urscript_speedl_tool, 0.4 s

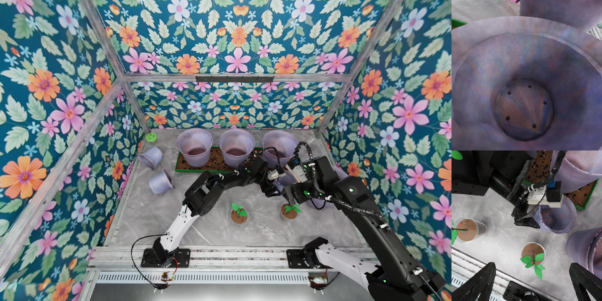R 267 643 311, -20 87 44, 91 -1 42, 90. L 263 839 418, 82 57 -9, 9 -28 -96, 88. Camera 890, 0 79 62, 100 0 0

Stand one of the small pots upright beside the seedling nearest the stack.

speedl(in_tool([0.000, 0.000, 0.000, 0.00, 0.00, 0.00]), a=5) # right
rq_move(0) # right
speedl(in_tool([-0.047, -0.007, 0.021, 0.03, 0.06, 0.16]), a=5) # left
rq_move(19) # left
